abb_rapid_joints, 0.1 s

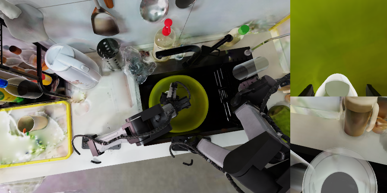R joints -37 90 37 19 25 16, 283 -529 267, 36 -79 -51, -91 -41 0, 63. L joints -64 144 77 -5 -30 -47, 276 -139 33, 57 -2 -82, -18 -98 -9, 66. Camera 150 -4 873, 13 2 -99, 1 -100 -2
T_ROB_R: MoveAbsJ [-36.7,90.1,37.2,19.1,24.5,15.9], vmax, fine, tool0;
T_ROB_R: g_MoveTo 63.1;
T_ROB_L: MoveAbsJ [-63.7,144.0,77.1,-4.7,-29.7,-47.2], vmax, fine, tool0;
T_ROB_L: g_MoveTo 66.1;

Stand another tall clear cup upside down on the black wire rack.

T_ROB_R: MoveAbsJ [-37.3,89.6,37.5,17.5,23.8,15.1], vmax, fine, tool0;
T_ROB_R: g_MoveTo 29.0;
T_ROB_L: g_MoveTo 61.6;
